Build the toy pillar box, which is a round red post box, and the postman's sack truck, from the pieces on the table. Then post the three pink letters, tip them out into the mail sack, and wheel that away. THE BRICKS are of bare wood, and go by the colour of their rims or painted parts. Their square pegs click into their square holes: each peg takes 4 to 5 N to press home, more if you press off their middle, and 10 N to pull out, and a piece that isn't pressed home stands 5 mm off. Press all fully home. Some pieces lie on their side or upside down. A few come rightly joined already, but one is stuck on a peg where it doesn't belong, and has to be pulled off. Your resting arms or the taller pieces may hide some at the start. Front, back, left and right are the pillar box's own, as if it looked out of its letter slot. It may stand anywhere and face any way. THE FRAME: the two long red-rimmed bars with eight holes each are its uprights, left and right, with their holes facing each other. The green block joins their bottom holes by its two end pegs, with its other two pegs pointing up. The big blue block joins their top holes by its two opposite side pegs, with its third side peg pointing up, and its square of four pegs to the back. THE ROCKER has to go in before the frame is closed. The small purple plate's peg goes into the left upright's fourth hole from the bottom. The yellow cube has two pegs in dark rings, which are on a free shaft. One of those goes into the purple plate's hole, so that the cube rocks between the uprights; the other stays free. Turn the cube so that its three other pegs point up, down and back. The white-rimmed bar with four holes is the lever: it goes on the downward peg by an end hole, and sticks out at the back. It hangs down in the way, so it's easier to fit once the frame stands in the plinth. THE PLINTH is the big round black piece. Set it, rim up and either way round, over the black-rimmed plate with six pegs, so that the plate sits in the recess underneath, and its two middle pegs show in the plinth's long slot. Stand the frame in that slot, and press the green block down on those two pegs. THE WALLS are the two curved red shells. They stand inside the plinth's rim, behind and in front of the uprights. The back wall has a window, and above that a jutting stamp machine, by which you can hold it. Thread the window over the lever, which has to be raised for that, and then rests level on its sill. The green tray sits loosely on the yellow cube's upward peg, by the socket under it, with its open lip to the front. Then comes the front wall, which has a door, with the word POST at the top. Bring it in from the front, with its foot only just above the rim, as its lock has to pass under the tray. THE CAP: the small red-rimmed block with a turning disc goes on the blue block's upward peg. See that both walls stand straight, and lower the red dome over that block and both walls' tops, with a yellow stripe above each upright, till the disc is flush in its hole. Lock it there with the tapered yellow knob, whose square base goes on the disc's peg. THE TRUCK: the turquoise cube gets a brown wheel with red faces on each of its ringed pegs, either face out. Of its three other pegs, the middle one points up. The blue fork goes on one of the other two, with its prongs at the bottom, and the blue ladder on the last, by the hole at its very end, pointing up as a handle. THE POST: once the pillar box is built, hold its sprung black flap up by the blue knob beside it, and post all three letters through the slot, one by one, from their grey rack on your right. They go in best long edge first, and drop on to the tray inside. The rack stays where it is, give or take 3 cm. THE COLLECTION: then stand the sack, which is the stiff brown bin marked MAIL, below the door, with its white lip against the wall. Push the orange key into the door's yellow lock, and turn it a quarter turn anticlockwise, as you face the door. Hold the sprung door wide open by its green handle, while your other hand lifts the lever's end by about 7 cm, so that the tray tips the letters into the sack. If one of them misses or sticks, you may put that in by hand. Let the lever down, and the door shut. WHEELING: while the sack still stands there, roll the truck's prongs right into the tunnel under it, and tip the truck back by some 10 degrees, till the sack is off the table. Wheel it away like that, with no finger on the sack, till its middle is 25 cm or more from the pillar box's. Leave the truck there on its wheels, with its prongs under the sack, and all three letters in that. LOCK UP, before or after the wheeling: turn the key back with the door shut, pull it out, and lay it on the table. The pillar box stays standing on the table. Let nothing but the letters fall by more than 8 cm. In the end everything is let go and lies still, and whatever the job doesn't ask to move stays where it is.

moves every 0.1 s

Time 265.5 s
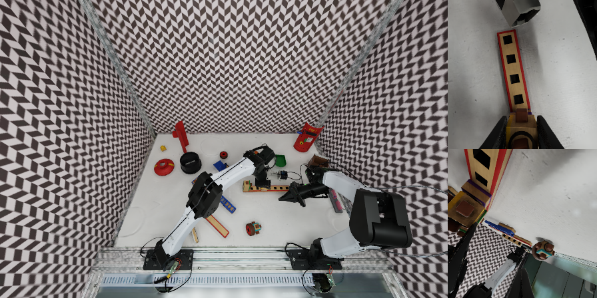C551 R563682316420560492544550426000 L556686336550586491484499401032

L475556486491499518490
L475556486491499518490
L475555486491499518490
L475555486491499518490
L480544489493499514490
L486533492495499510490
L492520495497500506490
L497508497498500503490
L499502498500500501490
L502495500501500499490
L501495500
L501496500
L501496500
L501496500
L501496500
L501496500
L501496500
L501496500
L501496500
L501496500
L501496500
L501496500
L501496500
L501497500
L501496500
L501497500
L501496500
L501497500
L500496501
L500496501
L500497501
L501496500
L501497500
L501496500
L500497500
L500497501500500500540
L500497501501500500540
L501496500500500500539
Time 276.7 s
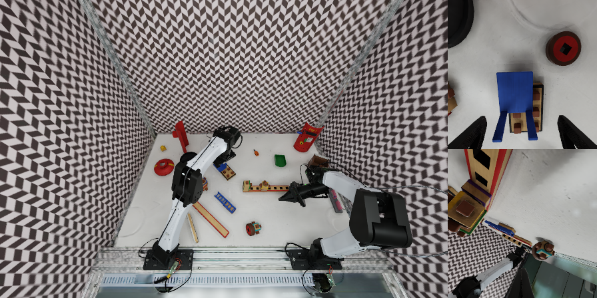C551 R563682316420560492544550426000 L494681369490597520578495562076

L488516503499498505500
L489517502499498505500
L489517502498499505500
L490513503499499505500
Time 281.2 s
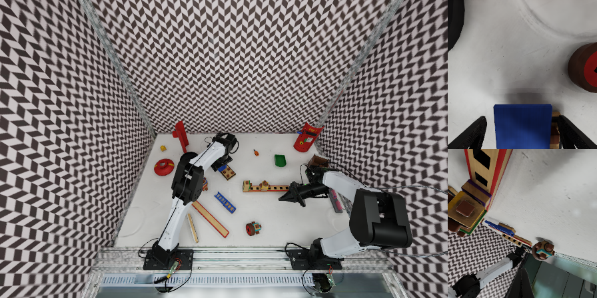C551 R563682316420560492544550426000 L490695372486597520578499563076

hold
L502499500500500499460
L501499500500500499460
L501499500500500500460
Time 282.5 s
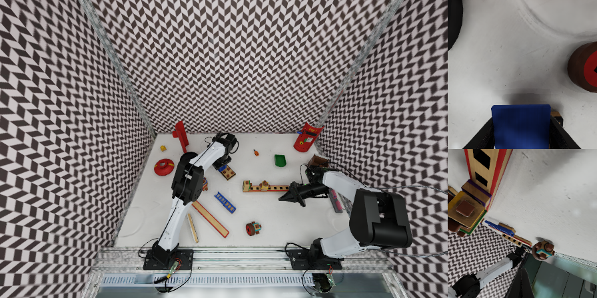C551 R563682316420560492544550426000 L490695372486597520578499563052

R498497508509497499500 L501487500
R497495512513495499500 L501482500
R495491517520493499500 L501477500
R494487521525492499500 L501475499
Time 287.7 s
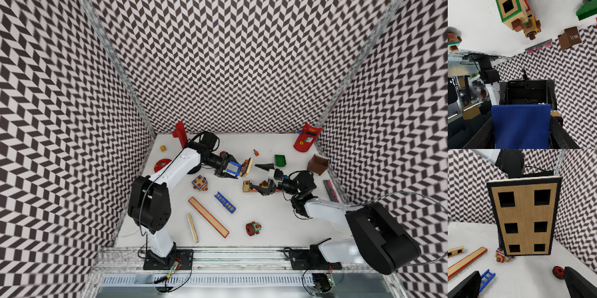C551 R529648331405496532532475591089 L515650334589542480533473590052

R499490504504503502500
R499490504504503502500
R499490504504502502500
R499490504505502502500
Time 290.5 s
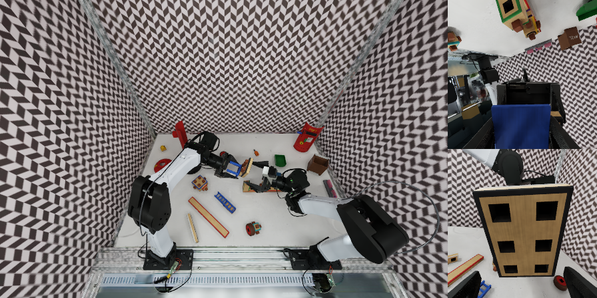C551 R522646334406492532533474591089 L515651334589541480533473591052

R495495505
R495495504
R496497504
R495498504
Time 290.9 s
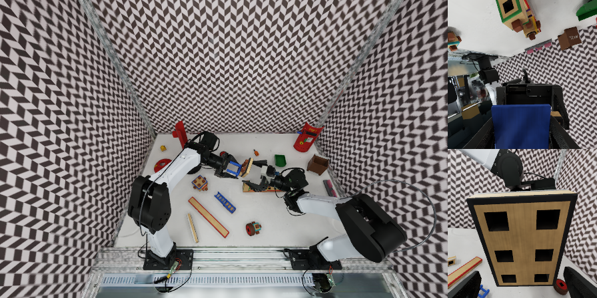C551 R521645334406491532533473591089 L515651334589541480533473591052

R496499505
R497499504
R499499504
R499499503
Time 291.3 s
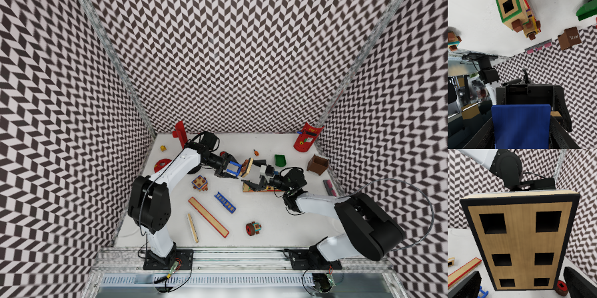C551 R520645335406491532533474591089 L515651334589541480533473591052

R500499502
R500499502
R499499502
R499499502
R500499502
R500499502
R500499502
R500499502
R500499502
R500499502
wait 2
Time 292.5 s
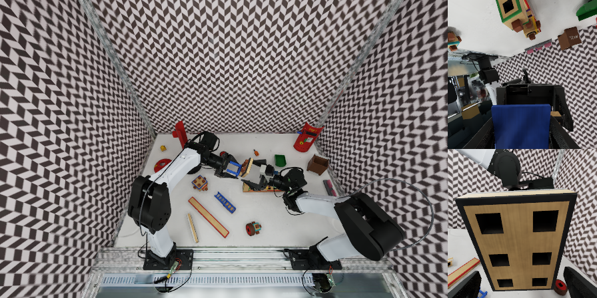C551 R520645336406491533534474590089 L515651334589541480533473591052

hold
hold
hold
R500499500500500501460
R500499500500500501460
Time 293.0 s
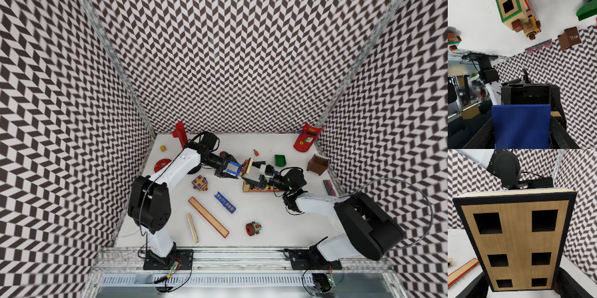C551 R520645336406491533534474590067 L515651334589541480533473591052

R500499500500500500460
R500499500500500500460
R500499500500500500460
R500499500500500500460
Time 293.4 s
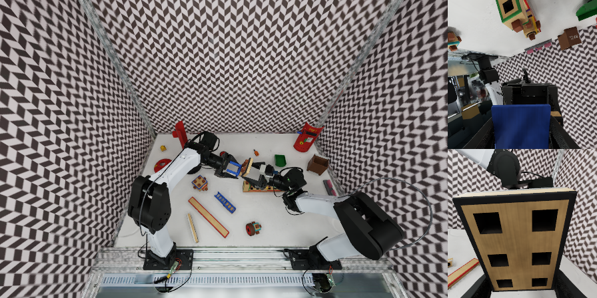C551 R520645336406491533534474590063 L515651334589541480533473591052

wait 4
R502502501 L496499504501499500490
R505506502498501499490 L492499508501497501490
R506508502498501499490 L489499511502496501490
R508510503497502498490 L486498513502494501490
R508512502496501498490 L484498516503494501490
R510514502496502498490 L481497518503493502490
R511515501495502497490 L479497520503492502490
R513516501495502497490 L477496521503492502490
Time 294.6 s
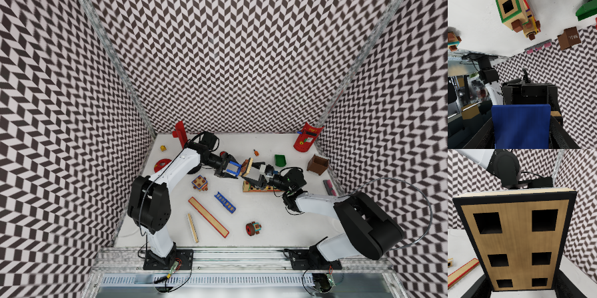C551 R520645336406491533534474590063 L515651334589541480533473591052

R514517501495502497490 L475496522504491502490
R514518501495502497490 L474496523504491502490
R509513497496500498490 L486497514504495502490
R505508494 L496500505503499503490
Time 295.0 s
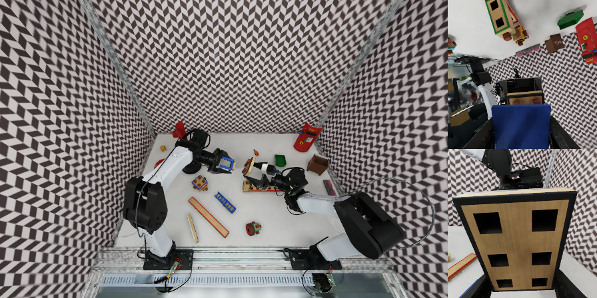C551 R523648338407494537537477590063 L508649340590541489524471593052

R503505493 L501502501502501503490
R501504492500498500490 L504502499501502503490
R501503493 L504502500502501502490
R501501493 L506503499501502502490
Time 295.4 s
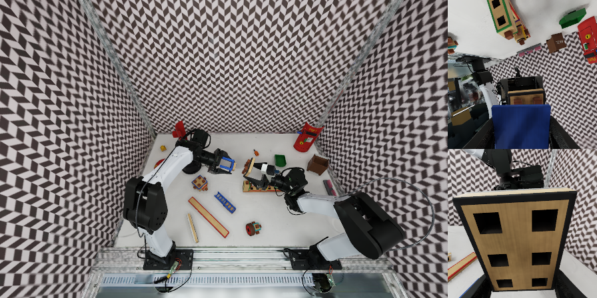C551 R523648338407495537537478590063 L508649339590541488526471592052

R500499493502498501490 L507504498501502502490
R500497493502498501490 L508504496500503502490
R499496493503498501490 L508504496500503501490
R499497493502498501490 L506504498
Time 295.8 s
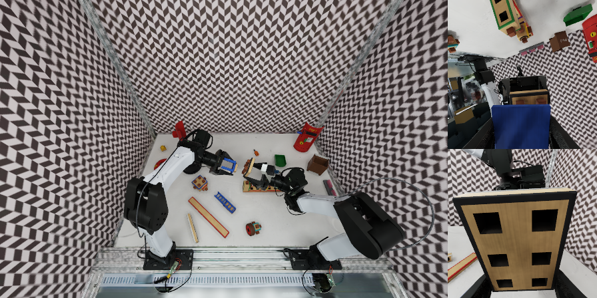C551 R523648337407495536536478590063 L510649338590541486528472592052

R500497494502498501490 L504504500
R501497494 L503504501
R501497495 L503504501
R501497495 L503504501
R501497495 L503504501
R501497495 L502504502
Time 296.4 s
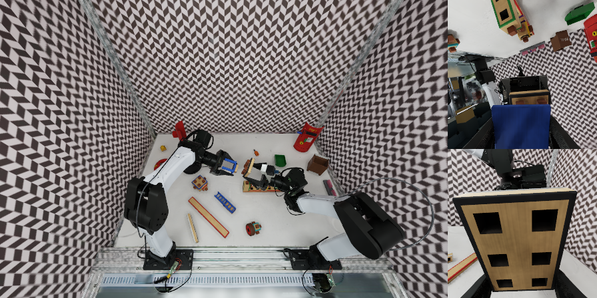C551 R523648337407494536536478591063 L510649337590541485528472592052

R501497495 L501504503
R501497495 L501504503
R501499495 L501504503
R501500496 L500504503
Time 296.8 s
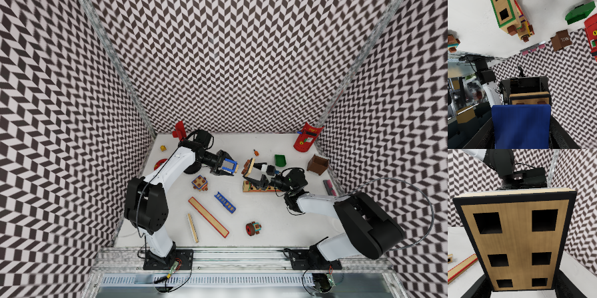C551 R523647337407493535536477590063 L511649337590541485529471591052

R501500496 L500504503
R501500496 L500504503
R501500496 L500504503
R501500496 L500504503
R501500496 L500504503
R501501496 L501504503
R501501496 L500504503
R501500497 L500504503
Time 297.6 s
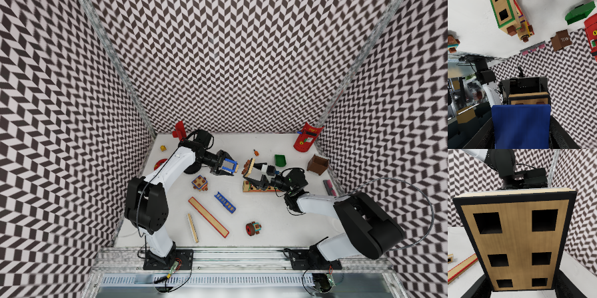C551 R523648337407493535536477591063 L511649337590541485529471591052

R501500497 L500503502
R501500497 L500503502
R501500497 L500503502
R501500497 L500503502
R501500497 L500504502
R501499498 L500503502
R501498499 L500503502
R501498499 L500502501
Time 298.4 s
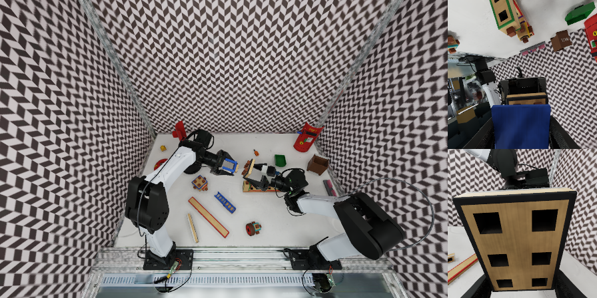C551 R523648336406493534535477591063 L511649338590541485529471591052

R501498499 L500502501
L500502501
L497501502
L494501502501499500490
L492503503502499501490
L491505503503499502490
L489507503505499503490
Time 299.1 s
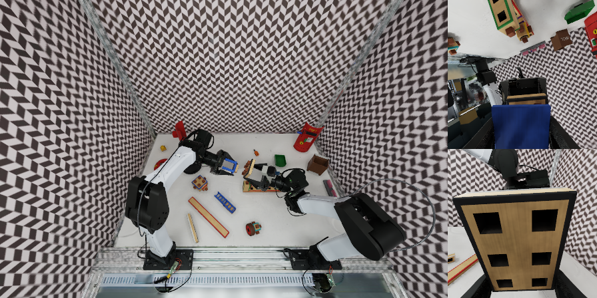C551 R523647336406493534535476591063 L510649338590542485530469590052

L487509504506498504490
L484512504507498505490
L482514504508498506490
L479514504511498507490
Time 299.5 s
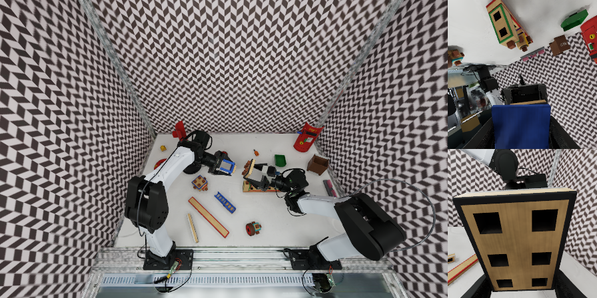C551 R523647336406493534535476591063 L507653339588546488531465589052

L477513504513498508490
L473514504515498509490
L471513505518499510490
L465516506521500512490
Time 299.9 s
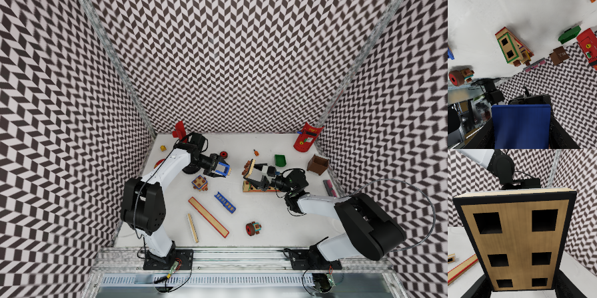C551 R523647336406493534535476591063 L501658340584554494533458584052

L461520507523500515490
L453525506526502519490
L447528506528503522490
L441530505529505525490
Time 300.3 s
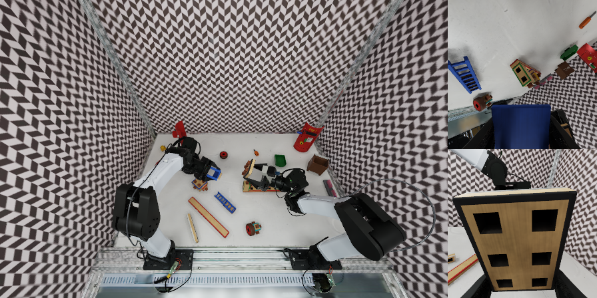C551 R523647336406493534535476591063 L490665341575566503541449576052

L438530504529506528490
L436530501527509530490
L434529499526510532490
L432529496523512534490
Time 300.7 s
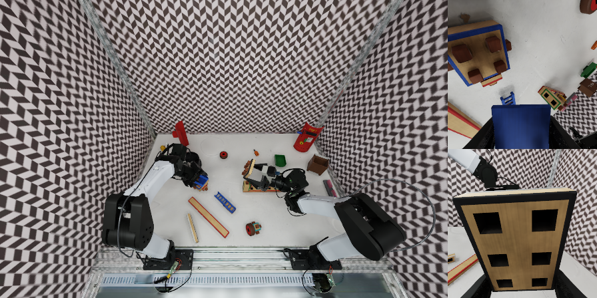C551 R523647336406493534535477591063 L470676339554582517562448559052

L430528492521513535490
L432525490518513535490
L434522488515513535490
L441517488512513532490
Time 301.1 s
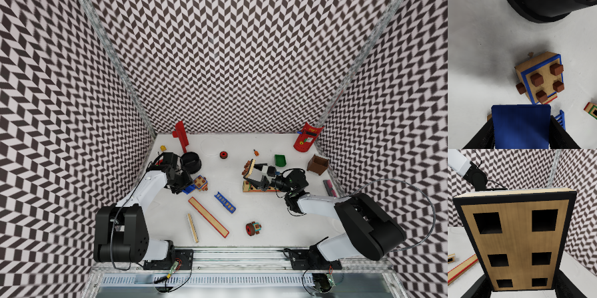C551 R523647336406493534535477591063 L452685334530593523582463544052

L446514488509512530490
L452511489507510526490
L457510489505509524490
L463508489504507520490
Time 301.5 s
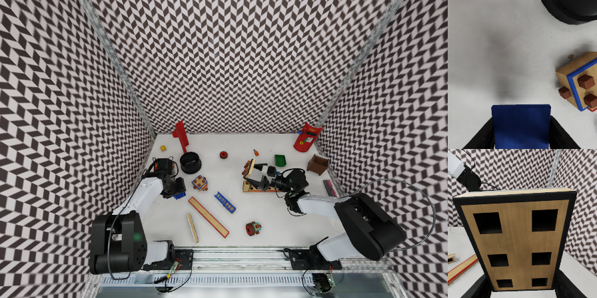C551 R523647336406493534535477591063 L441690329512596524592480533052

L466507490503506518490
L470505491503505516490
L473504492503504515490
L478506494503503512490
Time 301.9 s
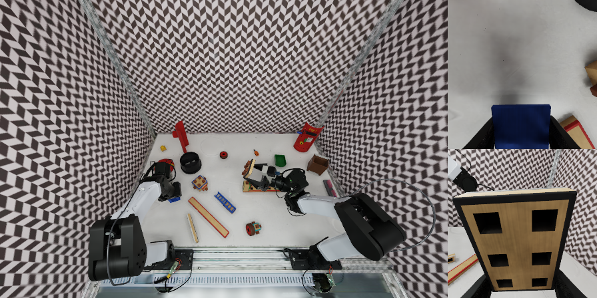C551 R523647336406493534535477591063 L434692326502597524596492527052

L482508496503502510490
L486510498503500507490
L488510500503500506490
L490509501503499505490
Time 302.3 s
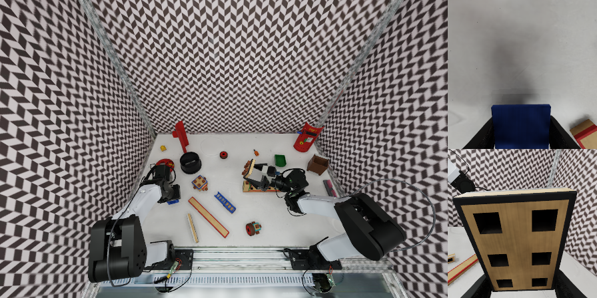C551 R523647336406493534535477591063 L433695325499597524597495525052

L490509501502498504490
L491510501502498504490
L491510500501498503490
L491509499501498503490
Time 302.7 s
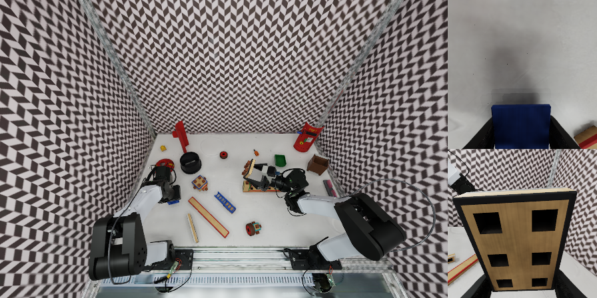C551 R523647336406493534535477591063 L432697326498597525597496524052

L492508499501498503490
L492507498501498503490
L492506498501498503490
L492504498500498503490
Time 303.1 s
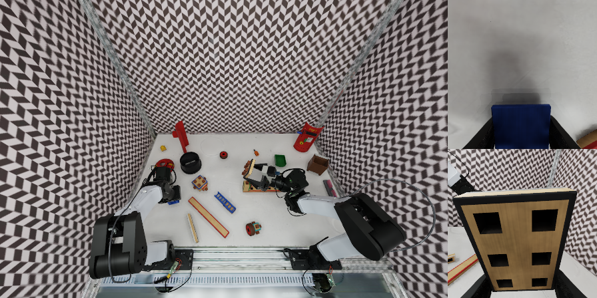C551 R523647336406493534535477591063 L432698326498597526597496524052

L493504498500498503490
L492504498500498503490
L492503498501498503490
L492503498501498503490
L492503498501498503490
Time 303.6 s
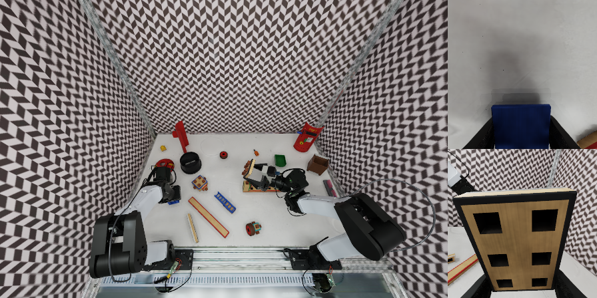C551 R523647336406493534535477591063 L432698326498597526597496524052

L492503497500498503490
L493503497500498503490
L494502498500498503490
L495502498
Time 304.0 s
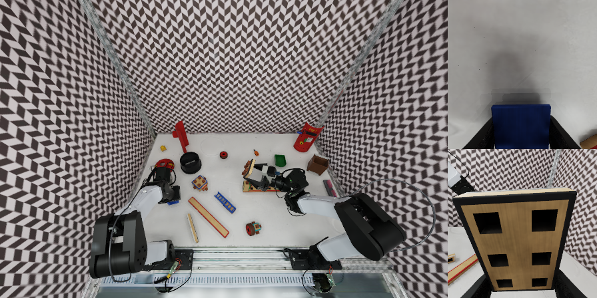C551 R523647336406493534535477591063 L431698326497597526597496525052

L495502498
L495502498
L496502498
L496502498
L496502498
L496502499
L496502499
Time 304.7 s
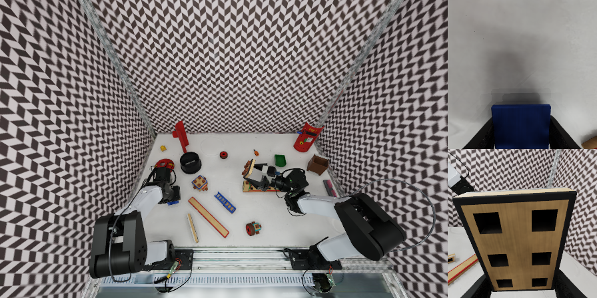C551 R523647336406493534535477591063 L431698326496597526597497525052

L496501499
L497501499
L497501499
L497501499
L497501499
L497501499
L497501499500499501522
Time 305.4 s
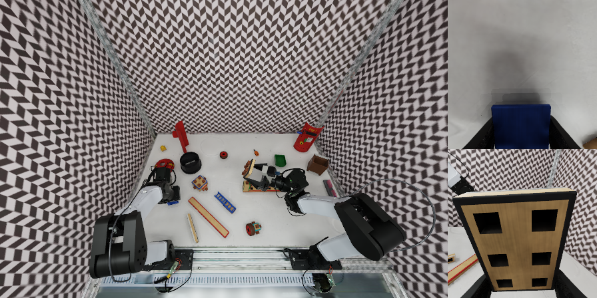C551 R523647336406493534535477591063 L431699325496597526597498525053

L497501499500499501522
L498500499501499501519
hold
hold
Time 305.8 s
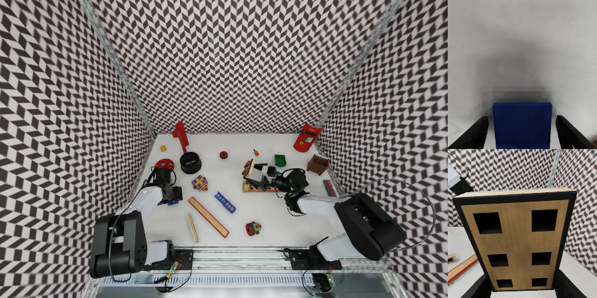C551 R523647336406493534535477591063 L431699325495597525597498525072

L498498501
L499498501
L499498501
L499498500
hold
L499498500
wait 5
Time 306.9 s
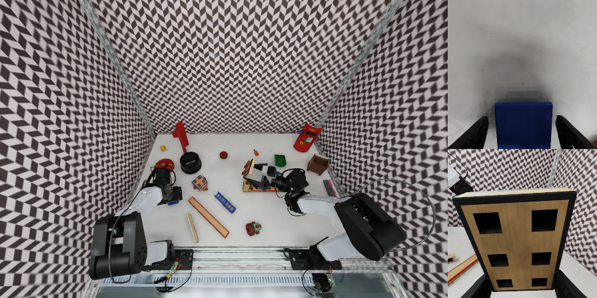C551 R523647336406493534535477591063 L430699325494596526597499525072

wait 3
R501502501 L501497499
R502503502499500499490 L502494498499501499500
R497503503498497499490 L503490496
R491502503498495499490 L503487495
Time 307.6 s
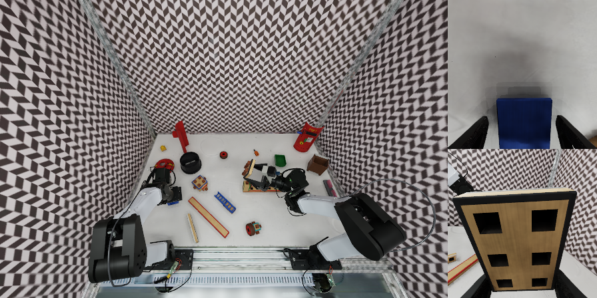C551 R523648335406494533534477591063 L430698324494596526597499526072

R486501506497494499490 L504482496
R484501509497493499490 L504478498
R481504510495491498490 L507477500499504498500
R478505508494490497490 L511478501499507496500
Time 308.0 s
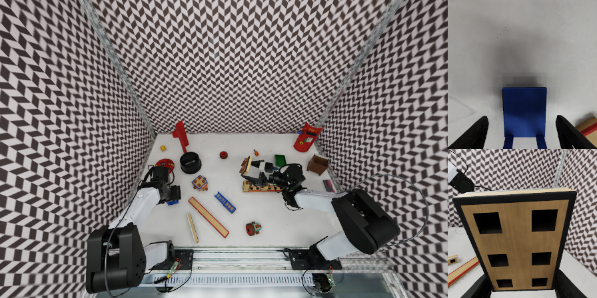C551 R519646338404494528528478593063 L431692324494596527597498525072

R475505507494488497490 L517481504499511495500
R474506507493487497490 L521483507499515493500
R476508506493488497490 L526484510501519492500
R478509505493489497490 L531484513502523491500
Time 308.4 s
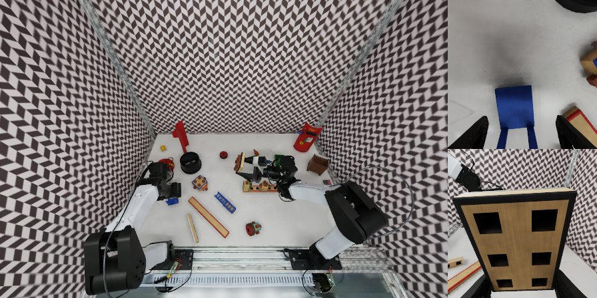C551 R513645341402497518518480596063 L434687326501596529599494515072

R481508502493490497490 L537484515502527490500
R482507502494491497490 L541483517503530489500
R484507502494492497490 L545480519505534487507
R485508502495493498490 L548478518506536486507
